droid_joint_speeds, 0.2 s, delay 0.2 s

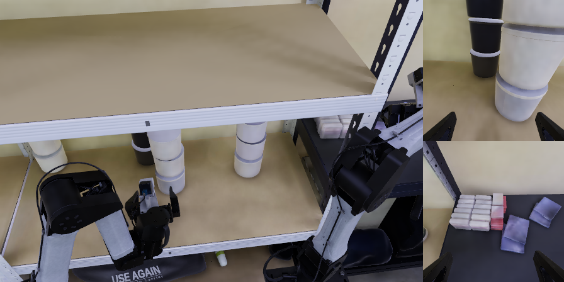R joints -64 92 94 -59 -49 -49, 276 -592 299, 84 0 -54, 0 -100 -1, 95. L joints -66 113 25 71 -63 -19, 274 67 73, 99 -3 -13, -2 -100 6, 94. Camera -346 -19 880, 71 -9 -70, -13 -99 0

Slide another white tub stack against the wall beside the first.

[0.00, 0.00, 0.00, 0.00, 0.00, 0.00, 0.00, -0.05, 0.04, 0.11, -0.06, 0.01, 0.00, 0.00]
